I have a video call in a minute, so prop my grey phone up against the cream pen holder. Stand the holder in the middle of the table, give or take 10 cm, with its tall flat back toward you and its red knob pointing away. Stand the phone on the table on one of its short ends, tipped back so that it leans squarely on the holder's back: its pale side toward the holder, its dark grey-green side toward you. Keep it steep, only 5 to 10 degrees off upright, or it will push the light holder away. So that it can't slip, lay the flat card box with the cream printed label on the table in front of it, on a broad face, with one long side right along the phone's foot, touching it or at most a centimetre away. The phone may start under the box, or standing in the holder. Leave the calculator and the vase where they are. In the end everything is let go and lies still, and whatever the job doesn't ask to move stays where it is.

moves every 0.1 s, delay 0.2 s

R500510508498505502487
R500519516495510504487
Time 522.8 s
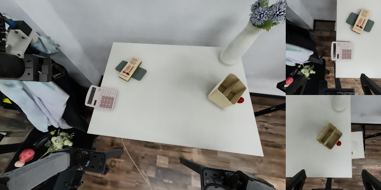C567 R595576282506586550599501487093 L419579303506590544599499490093

R499531523492516506474
R499537528491520506481
R500530522493519505490
R500528521495521503481
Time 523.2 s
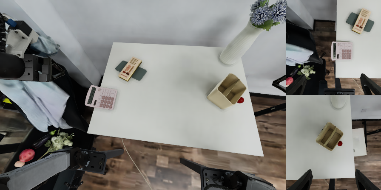C567 R594582286506589545598503480067 L419579303506590544599499490093

R499529521496522502481
R497528518496520502489
R496533519495521501491
R496534519496523500492
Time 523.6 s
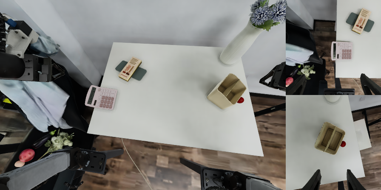C567 R593592293510592537593504463044 L419579303506590544599499490093

R495531516496521500500
R496534515497521499500
R497532513498520498500
R497531512498518497500
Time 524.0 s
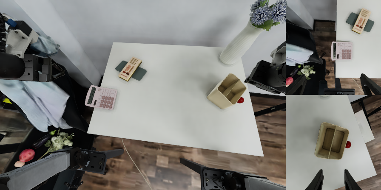C567 R590603299515594529585503447036 L419579303506590544599499490093

R498527511498516497500
R502523508499512498500
R504519504500509498500
R505516502499506498500
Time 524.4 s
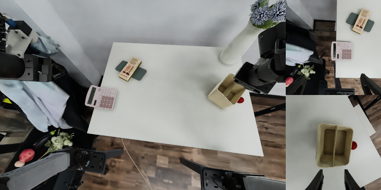C567 R588612303520595525576501435036 L419579303506590544599499490093

R504514502499505498500
R504513502499504498500
R504514500498503498500
R504514500498502498500
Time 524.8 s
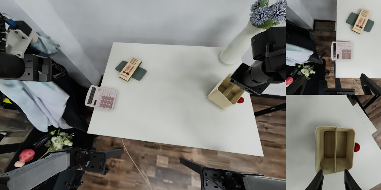C567 R588616304522594525573501431036 L419579303506590544599499490093

R504513500498502498500
R503511499498502498500
R503508499497502498500
R503506498497502498500
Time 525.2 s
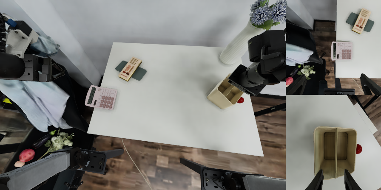C567 R588618305522594525572501431036 L419579303506590544599499490093

R503505497497502498500
R503503497498501498500
R503503497
R502503497
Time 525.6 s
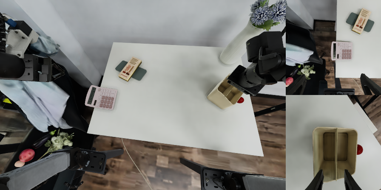C567 R589620305523594524572501430036 L419579303506590544599499490093

R502503496
R502503496497501498500
R502503496497501499500
R502503496497501499500
R502503496497501499500
R502503496
R502503496
R505514499
R508523502498502499500
R508525501497501499500
R509525502497501499500
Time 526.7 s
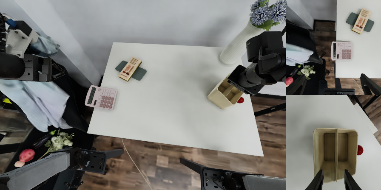C567 R589620306523594525572501430036 L419579303506590544599499490093

R508520503
R507519503
R506518502
R506515501
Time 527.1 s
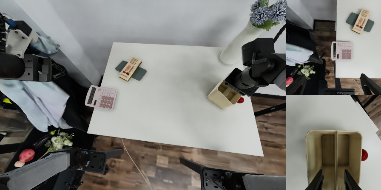C567 R590627307523594524571500429036 L419579303506590544599499490093

R505513500
R505513499
R505515498
R505516498
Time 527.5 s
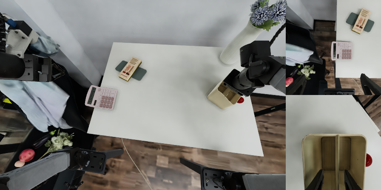C567 R591630308523594524571501429036 L419579303506590544599499490093

R505513498
R504510497
R503507497
R502507496
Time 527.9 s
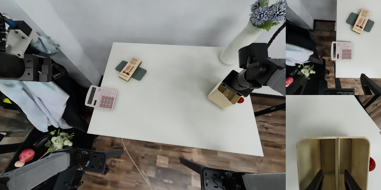C567 R592632309524594524571501429036 L419579303506590544599499490093

R502507495497500499500
R502507495497500499500
R502507494497500499500
R502506495497500499500
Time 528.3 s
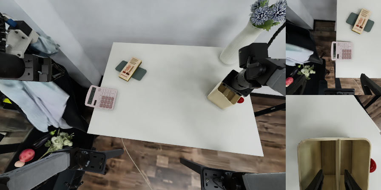C567 R592633309524594525571501429036 L419579303506590544599499490093

R502505495497500499500
R502505495497500499500
R502505495497500499500
R502505495497500499500
R502505495497500499500
R502505495497500499500
R502504495497500499500
R502504496497500499500
R502503497
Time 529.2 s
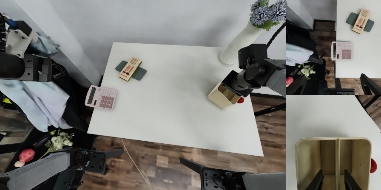C567 R592633309524594525571501429036 L419579303506590544599499490093

R502502497
R502501497
R502501497
R502501498
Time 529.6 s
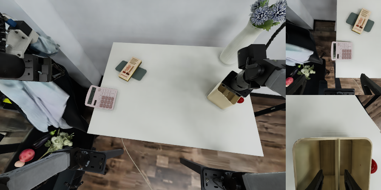C567 R592634309524594524571500429036 L419579303506590544599499490093

R502501497
R502501497
R502501498
R502501497
R502501498
R502501497
R502501498498500500463
R502501498498500500463
R502501498499500500485
R501501498
R501501498
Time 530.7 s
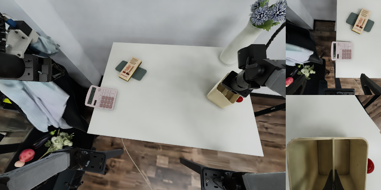C567 R592634309524594524571500429002 L419579303506590544599499490093

R501501498
R501501498
R501501498
R501501498
R501501498
R501501498
R501501498
R501501498
R501501498
R501501498
R501501497
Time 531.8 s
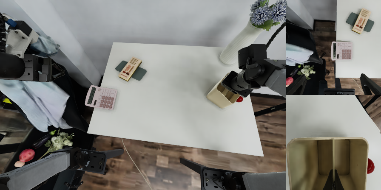C567 R592634309524594524571500430002 L419579303506590544599499490093

R500501497
R500501497
R500501497
R498490498499499499498
R495480498499497499498
R486477499499489499498
R477476501499482500498
R469477506502477500498
R462477509504473501498
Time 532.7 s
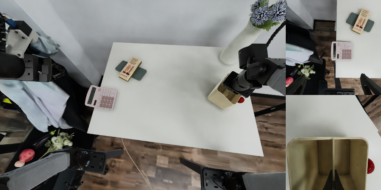C567 R592633307523595521574497432002 L419579303506590544599499490093

R460477511505471502498
R461478512506471502498
R462479512507471502498
R461480513507471503498
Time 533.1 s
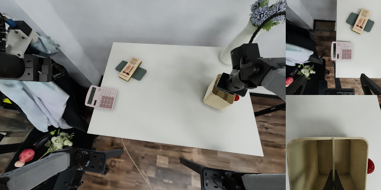C567 R582632307517596523589495455002 L419579303506590544599499490093

R461480513508470503498
R461481513508470503498
R460481513508470503498
R460480514508470504498
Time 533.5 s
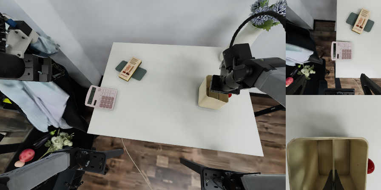C567 R574632307510597524597495478002 L419579303506590544599499490093

R459480514508470504498
R459480516509470505498
R458480517509470505498
R458479518509470505498
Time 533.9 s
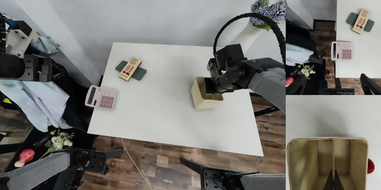C567 R566632307502597524600496505002 L419579303506590544599499490093

R458480520508470505498
R457482519507470505498
R457484516506470505498
R457485513505470505498
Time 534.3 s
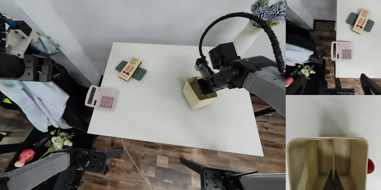C567 R556631309493596525593498535002 L419579303506590544599499490093

R457484512505470506498
R457484512505469506498
R458485511505469506498
R458485510504469506498
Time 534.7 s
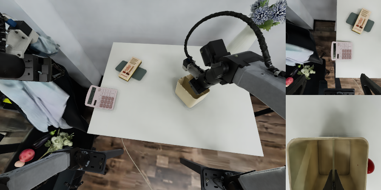C567 R548631311486596522582499557002 L419579303506590544599499490093

R457485509504469506498
R457485509504469506498
R457485507503469506498
R457486506503469506498
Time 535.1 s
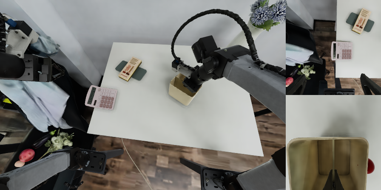C567 R540630313479596517564500577002 L419579303506590544599499490093

R458488505502469506498
R459489503502470506498
R467489501501478506498
R471492499501481506498
